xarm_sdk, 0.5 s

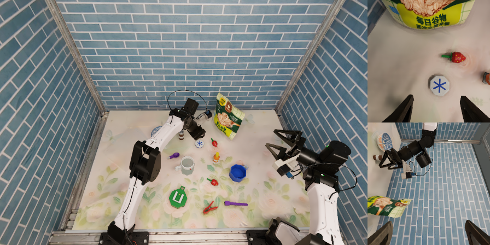R 279 -276 333, 63 78 -2, -2 3 100, 91. L 480 -29 115, 27 -47 -84, -87 -49 -1, 65. Camera -112 71 916, 63 -2 -77, -2 -100 1
right.set_servo_cartesian([278.5, -275.8, 333.2, 90.9, 2.0, 141.0])
right.set_gripper_position(850)
left.set_servo_cartesian([480.3, -28.6, 115.3, -179.3, -33.0, -61.2])
left.set_gripper_position(604)

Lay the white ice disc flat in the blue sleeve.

right.set_servo_cartesian([278.5, -275.9, 333.3, 90.8, 2.0, 141.1])
left.set_servo_cartesian([463.7, -20.4, 81.3, -182.5, -28.3, -60.1])
left.set_gripper_position(611)
